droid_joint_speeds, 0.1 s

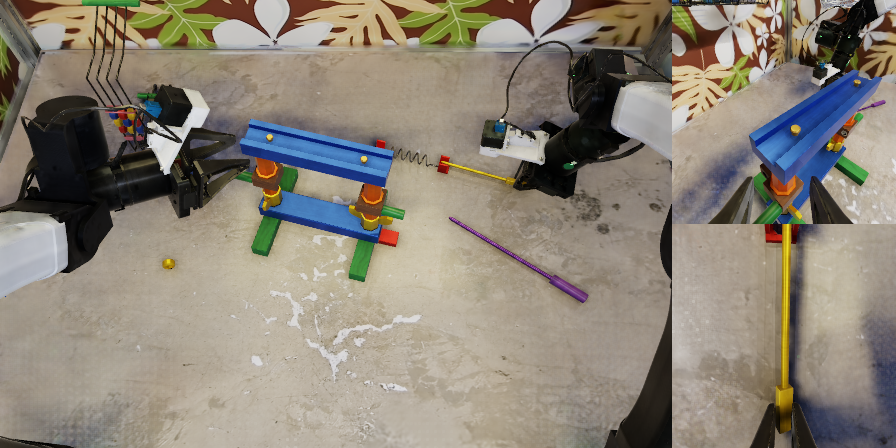R joints -5 126 91 -45 -17 -76, 451 -286 15, 16 27 -95, 95 -30 7, 10. L joints -6 91 45 21 51 19, 383 132 182, 48 -84 -26, -87 -50 1, 40. Camera -6 -5 720, 48 1 -88, 1 -100 -1

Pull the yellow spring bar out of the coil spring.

[-0.09, -0.02, -0.03, 0.00, -0.05, -0.08, 1.00, 0.00, 0.00, 0.00, 0.00, 0.00, 0.00, 0.57]
